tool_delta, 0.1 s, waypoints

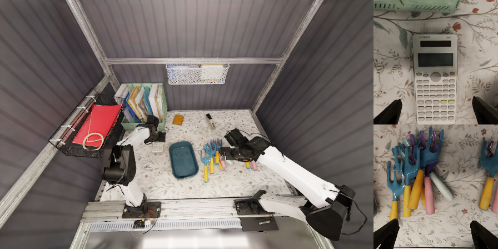R 246 639 292, 1 94 33, 100 -1 1, 93. L -222 728 453, -3 95 32, 100 1 5, 94. Camera 796, -1 78 63, 100 1 0

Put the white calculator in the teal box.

R500500500501500500500 L495501543500502500500
